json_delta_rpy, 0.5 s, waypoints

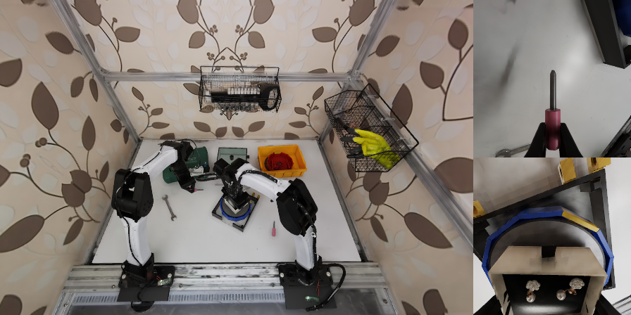R 275 -36 88, 0 0 -100, -76 -65 0, 73. L 337 169 89, -21 -20 -96, -85 -44 28, 14. Camera -121 -35 885, 63 -1 -78, -1 -100 0

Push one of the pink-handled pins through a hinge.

{"right": {"rotation": {"roll": 0.0, "pitch": 0.1, "yaw": 0.1}, "grip": 0.75}, "left": {"position": {"x": 30.0, "y": -0.3, "z": 14.0}, "rotation": {"roll": -11.2, "pitch": -13.6, "yaw": -21.5}, "grip": 0.13}}
